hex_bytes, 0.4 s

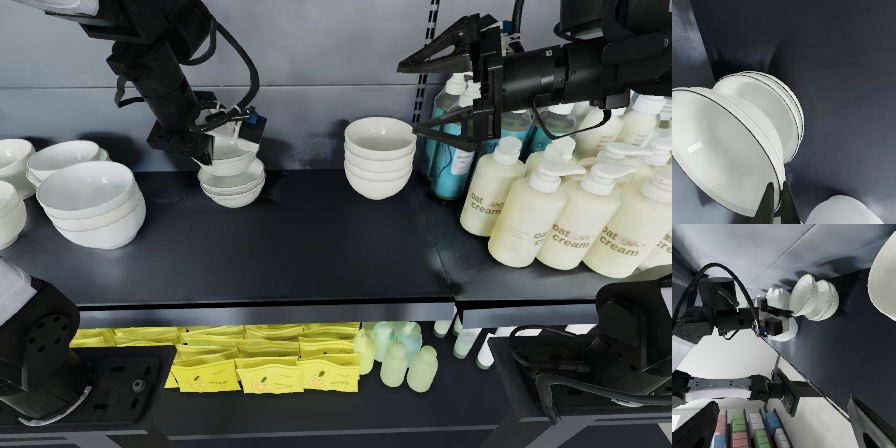R 97 151 396, -91 29 30, 37 89 28, 91. L -205 274 473, 5 94 35, -12 35 -93, 4. Camera 393, 0 66 75, 100 0 0

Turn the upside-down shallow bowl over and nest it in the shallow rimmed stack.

7FA7FC8048027FC7EE01081180A7FF80F8077F5FFF
